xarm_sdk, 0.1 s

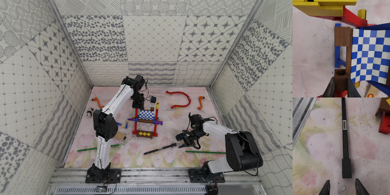R 174 -165 47, -18 63 -75, 96 27 0, 41. L 374 82 182, 3 -27 -96, -99 9 -5, 21. Camera -118 57 881, 64 -1 -77, 0 -100 0
right.set_servo_cartesian([173.6, -164.9, 47.1, 180.0, -41.1, 105.6])
right.set_gripper_position(375)
left.set_servo_cartesian([374.3, 81.5, 181.6, -176.7, -15.4, -96.3])
left.set_gripper_position(190)

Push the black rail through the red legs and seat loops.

right.set_servo_cartesian([179.0, -153.8, 35.9, 178.8, -40.9, 105.9])
right.set_gripper_position(376)
left.set_gripper_position(0)
